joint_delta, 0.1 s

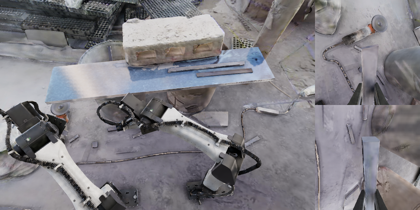R joints 52 92 93 -70 19 -54, 263 39 243, 47 7 -88, 86 20 48, 13. L joints 39 67 85 -72 5 -28, 219 370 314, 51 31 -80, 82 -47 33, 17. Camera -96 10 920, 53 -3 -85, -10 -99 -2

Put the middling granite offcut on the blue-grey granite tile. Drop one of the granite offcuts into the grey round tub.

R446416581433522437487 L397544642500488508483
